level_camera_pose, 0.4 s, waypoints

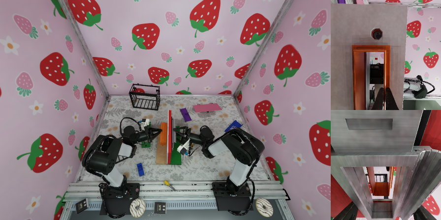R 59 720 397, -96 0 29, 0 -100 0, 72. L -29 710 406, 94 2 35, 2 -100 1, 2. Camera 878, 0 78 62, 100 0 0
R515680349404500529500400500072 L493677351594502535502400501002

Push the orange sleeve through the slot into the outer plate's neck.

R515680349404500529500400500031 L493677351594501535501400500000
